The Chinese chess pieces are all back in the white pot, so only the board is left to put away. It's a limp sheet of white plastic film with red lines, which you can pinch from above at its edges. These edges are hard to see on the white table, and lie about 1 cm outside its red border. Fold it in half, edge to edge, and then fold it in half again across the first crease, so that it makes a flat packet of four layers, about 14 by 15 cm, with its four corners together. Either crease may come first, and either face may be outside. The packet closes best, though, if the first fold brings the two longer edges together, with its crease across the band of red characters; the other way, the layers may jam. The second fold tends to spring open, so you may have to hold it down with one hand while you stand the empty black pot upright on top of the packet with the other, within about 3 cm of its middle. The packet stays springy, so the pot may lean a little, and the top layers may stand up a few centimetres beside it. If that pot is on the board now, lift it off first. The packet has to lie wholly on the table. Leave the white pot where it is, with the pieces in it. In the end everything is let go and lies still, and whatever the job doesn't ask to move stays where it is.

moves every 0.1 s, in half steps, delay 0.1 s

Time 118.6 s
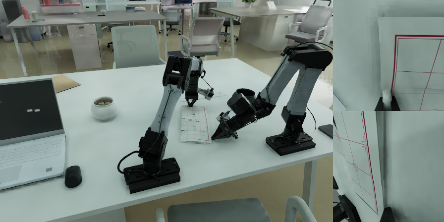C532 R549660445427568501568573495000 L531657513499599512495512401009

R478466511506502516500 L505496496
R478468508504502515500 L503498495
R480474507505502512500 L503498495
R482478507503502510500 L503498495
R484482506502502509500 L505498496
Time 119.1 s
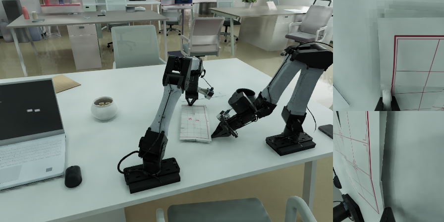C532 R549657446425566502566575496000 L531657513499599513495513401009

R487486503502502506500 L505498496
R491490502 L505500496
R493494501 L505500496
R494494500 L505502496
R496496498 L503502495
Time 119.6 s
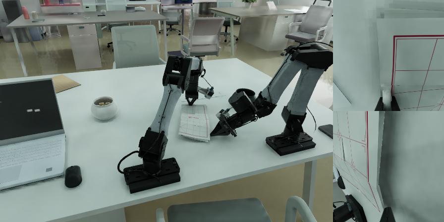C532 R547656447423564504564577496000 L531656513499599513494513401008

L503502495
L502502496
L502502496
L502504496
L502504496
L502504496
L502504496
L502504496
L502504496
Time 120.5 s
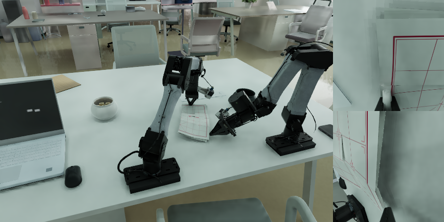C532 R547655447423563504563577496000 L531656513500599513494513401008

L500504497
L500504497
hold
hold
hold
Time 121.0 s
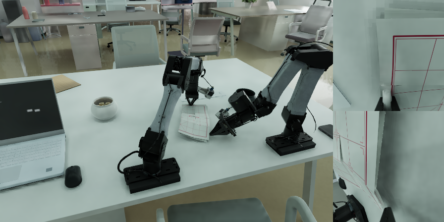C532 R547655447423563504563577496000 L531656513500599513494513401008

hold
hold
hold
R510484499
R523468499
R523446499
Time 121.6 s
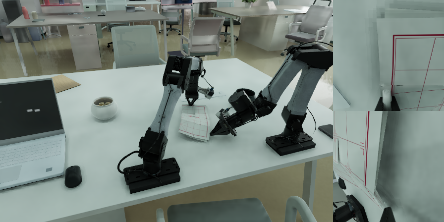C532 R547654447423563504563578496000 L531656513500599512494512401008

R523442496
R523478496498498488500
R520508496498498486500
R523536496497498481500
R520536496497498484500
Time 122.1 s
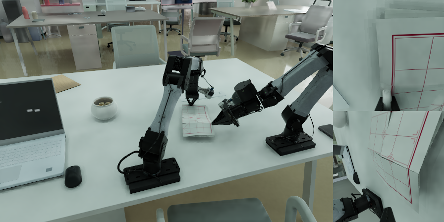C532 R548641447419558504558581496000 L531656513501599512495512401008

R516530497498498488500
R513526497498498491500
R512522498498498491500
R509518498499498493500
R507512499
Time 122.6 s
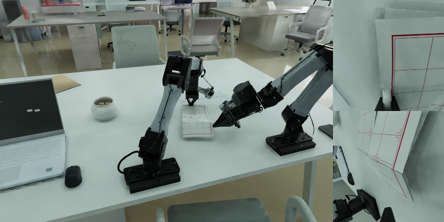C532 R549644447422562504562578496000 L531656513501599512495512401008

R504508499
R504504499
R503504500
hold
hold
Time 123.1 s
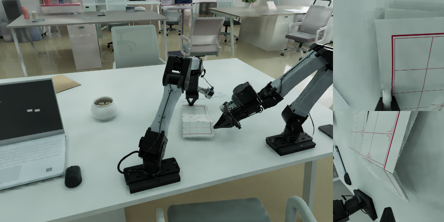C532 R550645447423564503564577496000 L531656513501599512495512401008

hold
hold
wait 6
L501506502496500501493
L500510503490500501493
L501516504487500500493
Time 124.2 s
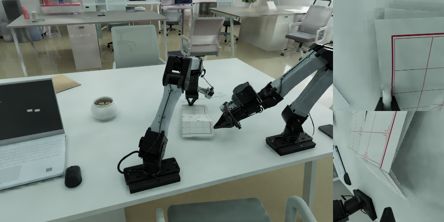C532 R550645447423564503564577496000 L531655513500599513495513401008

L500534500480500501493
L494544487479500502527
L493542480480500501527
L489532475483498501520
L494524484487498498500
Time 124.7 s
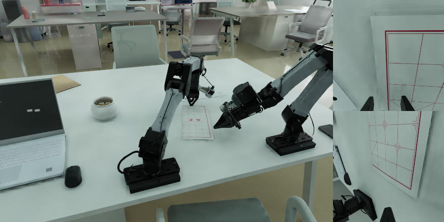C532 R550645447423564503564577496000 L532656515499600510494509401034

L495522488490498498500
L497522490490498498500
L501504492496498498500
L505486493500498497500
L521470498504500499500
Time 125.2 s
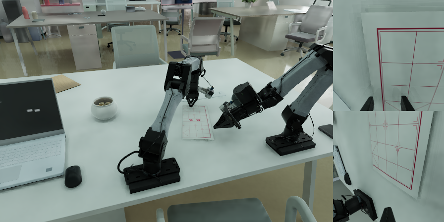C532 R550645447423563503563577496000 L531657514499600506494506400034

L535456502509500498500
L535454504510500497500
L527474501507500499500
L516498491
L510500494
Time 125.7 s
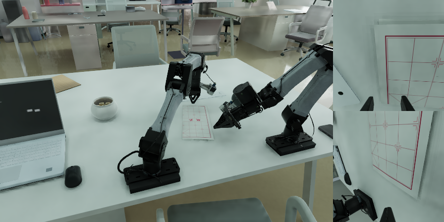C532 R550645447423563503563577496000 L534652515501600510494510401034

L507498496
L509498498
L507500496
L506498498
hold
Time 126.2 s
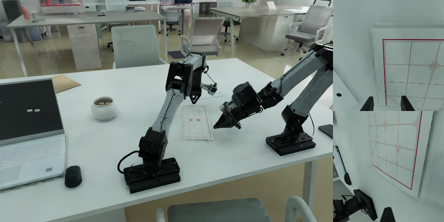C532 R550645447423563503563577496000 L535652514500600509494509401034

L500494506
L498492507
L498492507
L500492506
L500492506
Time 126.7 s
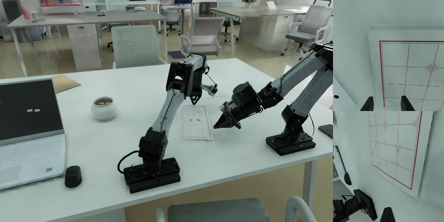C532 R550645447423563503563577496000 L535652513499600509494509401034

L500494506
L500494506
L501494504
L501494502
L501494502
L501496502
L500496500
L500496500
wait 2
R498516523500496503500 L506506516507498499500
R496532542500492503500 L510512533514498498500
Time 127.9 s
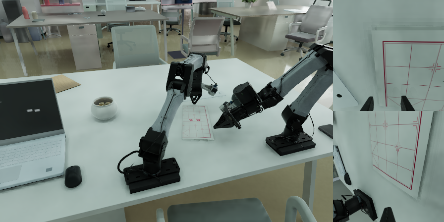C532 R550645447423563503563577496000 L536652514500599510494510401034

R497530537500490503500 L510514533516498500500
R491524521501484507500 L506526526511498501500
R482512510502482512500 L504538515506498500500
R483516511502484512500 L503538510
R488518505502486509500 L504528507
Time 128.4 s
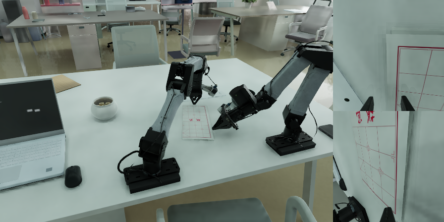C532 R551655456424565502565576496000 L536656518500599516494515401034

R488512495502488512500 L504516507
R486506493502490512500 L503516503
R489504493502492509500 L501514502
R489502496502494509500 L501514502
R496506495502496506500 L500512500
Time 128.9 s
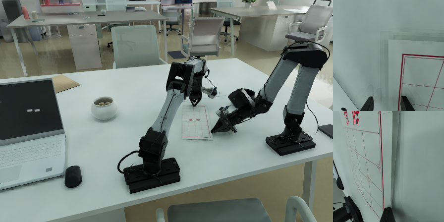C532 R550658456423563500563577498000 L537659519500599517495517402034

R499512496 L500510497
R502510496 L500512497500498500466
R503510495 L500514497500498500466
R506510492 L502512499500498500487
R506510492498496494500 L503516500500498500493
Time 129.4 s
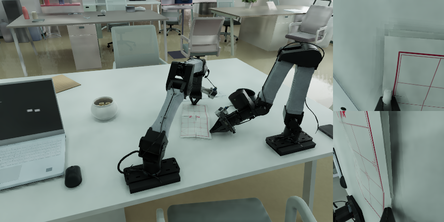C532 R549658456420560500560580499000 L536658519500598517495517402009

R506510492496496495500 L503516500500498500493
R506510492496496495500 L501516502500498500493
R506510495 L503516500
R506510495 L500514500
R506510495 L503514500
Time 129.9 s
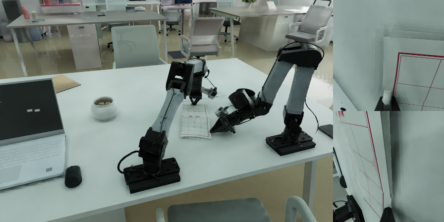C532 R549659456420560500560580500000 L536659519500598518495518402009

R506510495 L501514502
R506510495 L500514500
R506510495 L502514499
R505510496 L502514499
R505508496 L501512502
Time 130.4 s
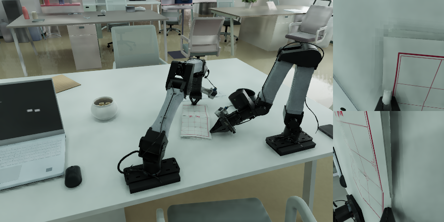C532 R549659456420560499560580500000 L536659519500598518495518402009

R505508496 L500514500
R505508496 L501512502
R505508496 L501512502
R505508496 L500512500
R505508496 L501512502
R505508496 L501512502
R505508496 L500512500
R505508496 L503512500
R505508496 L500512500
R505508496 L500512500
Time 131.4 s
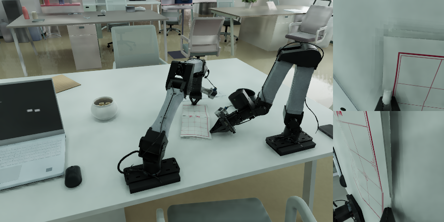C532 R549659456420560499560580500000 L536659519500598518495518402009

R506508498 L501512502
R506508498 L501512502
R505508496 L500512500
R505508496 L501512502
R505508496 L501512502
R506508498 L500502500498498501523
R506508498 L500492500498498501523
R506492498 L497478500500500500518
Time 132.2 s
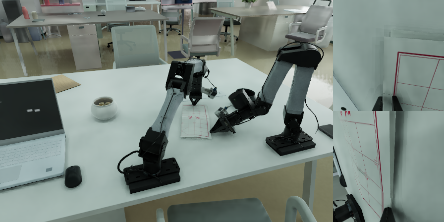C532 R549659456420560499560580500000 L537659520500598519496519402021

R506476498 L491466495498502501500
R497474497502508499500 L482462491500504503500
R487478498503514503500 L476458494
R471474503505520512500 L475456492501504502500
R466466513506520516500 L477452491
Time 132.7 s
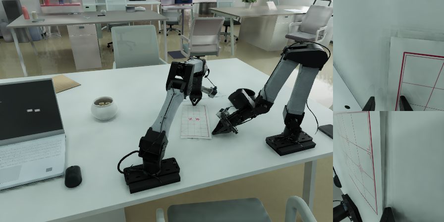C532 R551660454424565498565576497000 L536658520500598520497520402031

R464466517505524519500 L476448494
R460464518507526520500 L480448498506504500500
R457464518507528520500 L480450498504504499500
R459462519507526520500 L483452499504504499500
R464464520505522519500 L486448502504506499500
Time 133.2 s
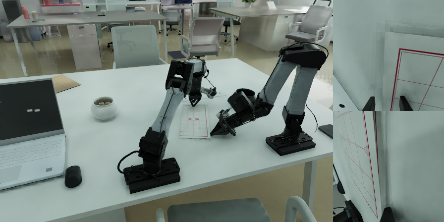C532 R549660453424564505564577492000 L535658519499598519497519402031

R470464520505518519500 L487454500
R474464519507514518500 L492470496
R476464518506512516500 L496490495
R476464518506510516500 L502502496
R476464518506510516500 L502506496
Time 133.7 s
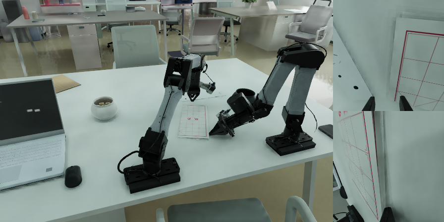C532 R548660453423564509563577489000 L533651520500598522495522403031

R475464513506506516500 L503506500
R476464509506504516500 L504506502
R480468504504500515500 L504504502
R486476502502500512500 L504506502
R492484499501498507500 L504506502
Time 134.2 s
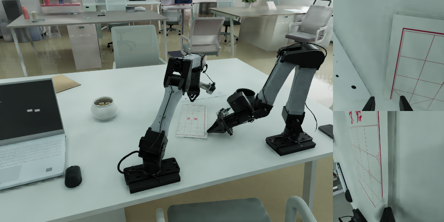C532 R546657455421560514559580489000 L533651519500598521495521402031

R494490500 L503506500
R499494498 L503508500
L502510499
L502510499
R502504499 L500510497
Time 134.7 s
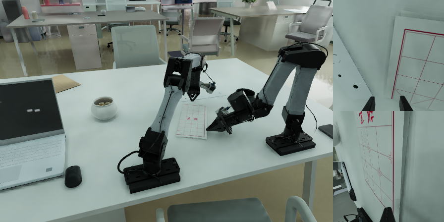C532 R544655456419557514556582489000 L533650520500598521495521402031

R502504499 L502510499
R500504497 L502510499
R502504496 L500510497
R502504499 L499508498
R503504500 L502508499
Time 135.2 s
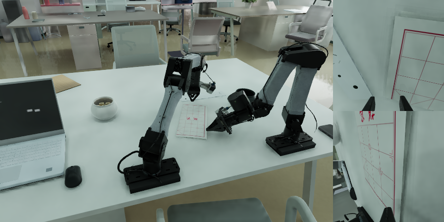C532 R544655455419557513556582490000 L533651520501598521495521402031

R503504500 L499508498
R502504499 L500506497
R502504499 L500502500
hold
hold
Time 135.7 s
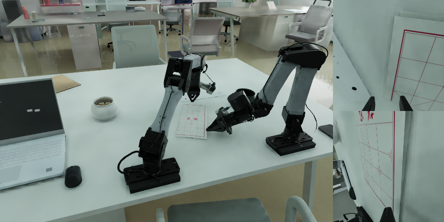C532 R544655455419558513557582490000 L533651520500598521495521402031

R489502509500508500500 L505504509500512500500
R479502515500514500500 L510506515500522500500
R477504519500516500500 L510506518500526500500
R484516516499516498500 L505500509498520501500
R495526512499514496500 L498494501498512501500
R498522510497510497500 L496490498498506501500
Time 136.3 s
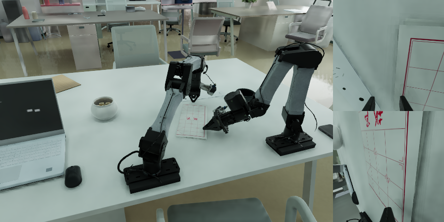C532 R541655457420557517556582488000 L536654523503598522486522403031

R496514508500508500500 L495490497
R496508508500506503500 L494490500
R498512507500506503500 L496490501
R501514504500506503500 L496490501
R502514506500506503500 L497492503
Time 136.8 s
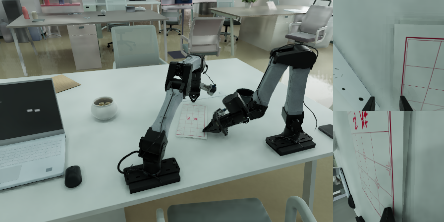C532 R541658457421559518557581486000 L536653522503598521484521404031

R504514505500506503500 L496498501
R507514505 L496500501
R510514502
R513516502
R513514502
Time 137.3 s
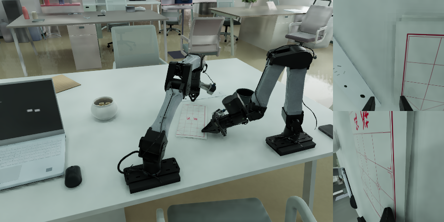C532 R539658458420557518555582486000 L535652522503598521484521404031

R513516502
R513516502
R511514501
R511514501
R511514501
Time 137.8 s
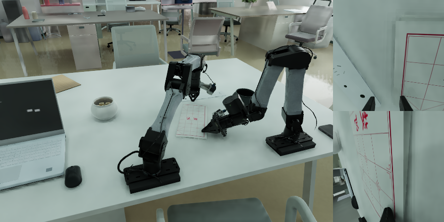C532 R540658458419556519554583485000 L535652522503598521484521404031

R510514499
R508512501
R508512501500500494500
R508512501
R508512501
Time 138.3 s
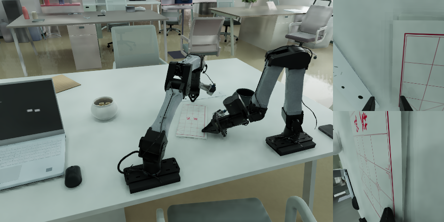C532 R540658458419555520553583485000 L535653522503598520484520403031

R508512501
R507512499
R507512499
R507512499
R507510499
R507510499500500494500
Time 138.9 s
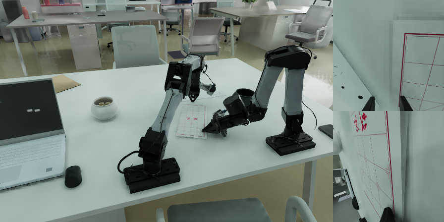C532 R540658458419555520553583485000 L535653522503598520484520403031

R507510499500500494500
R507510499499500493500
R507510499500500494500
R507510499
R506508500
R507510499 L501512502
R507510499499500493500 L501522502498500501500
R507510499499500493500 L503528503
R507510499 L504518507
R506508500 L504522507
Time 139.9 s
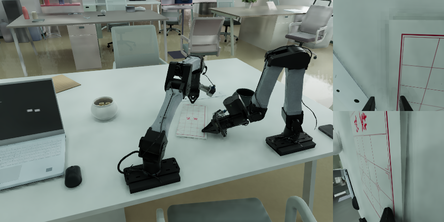C532 R540658458419555520553583485000 L535655521502598519483519403031

R506508500 L503528503
R506508500 L503530503
R506508498 L501530502
R506508498 L503524503500500500470
R506508498 L503522503500500500470
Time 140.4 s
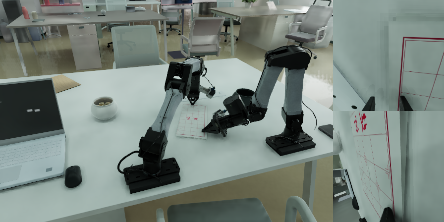C532 R540658458419555520553583485000 L535659521502598518483518403013

R504508499 L501514502502500499488
R505508496 L500510500503500500493
R505508496 L501510502503500500493
R505508496 L501510502500500500493
R503508495 L501512502
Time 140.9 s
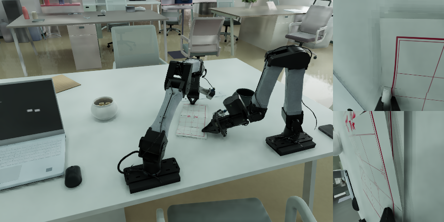C532 R540658458419555521553583485000 L535659521503598519483519403009

R503508495 L501512502
R503508495 L501512502
R505508496 L501512502
R505508496 L503512500
R505508496 L501510502
R505508496 L501510502
R505508496 L501510502
R505508496 L501510502
R505508496 L501510502
R505508496 L500510500
R505508496 L501494502503500500493
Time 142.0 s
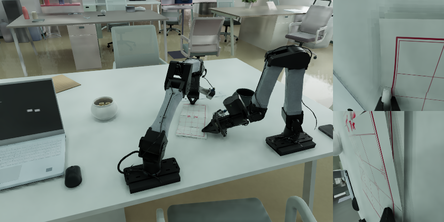C532 R540659458419555521553583485000 L535659521503598519483519403009

R505508496 L501478502504500499493
R505508496 L502456499509500498493
R503508495 L500434497512500498493
R503508495 L498412488516500497493
R503508495 L496390483517500499493
R505508496 L494372474519500497493
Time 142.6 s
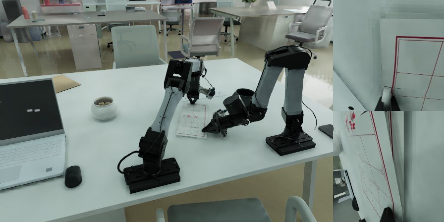C532 R540659458419555521553583485000 L534657520503598520483521404009

R505508496 L494360471519498497493
R505508496 L494366458517500499493
R505508496 L493372454517498499493
R505508496 L489382444516498500493
R505508496 L489384444517498499493
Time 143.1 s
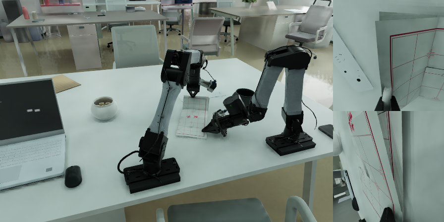C532 R540659458419555521553583485000 L533643514504597525483525405009

R503508495 L488390439517498499493
R503508495 L487396438519498497493
R505508496 L487406438519496497493
R505508496 L488416442519496497493
R505508496 L488426452517496499493
